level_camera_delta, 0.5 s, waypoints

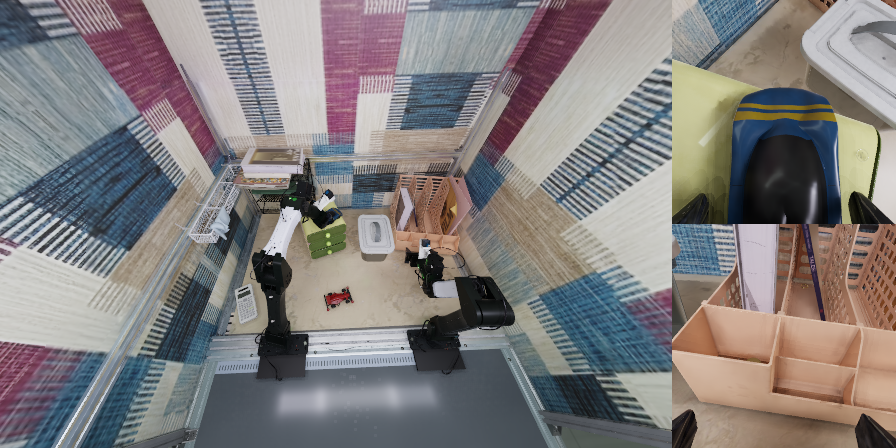R 383 827 501, 4 32 95, 100 -4 -3, 91. L -61 675 596, 52 76 40, 64 -3 -77, 82. Camera 925, -2 78 63, 100 2 0

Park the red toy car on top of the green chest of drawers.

R500500500 L500437479505502496501
